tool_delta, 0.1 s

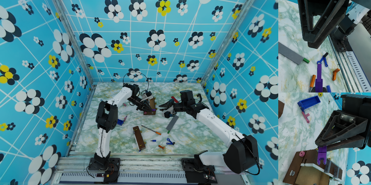R 141 655 412, -84 48 26, -26 -77 58, 22. L 72 680 413, 83 35 -44, -26 -45 -86, 7. Camera 883, -1 77 64, 100 1 0

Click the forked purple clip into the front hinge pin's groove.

R501476504495514498501 L477497513495499498493
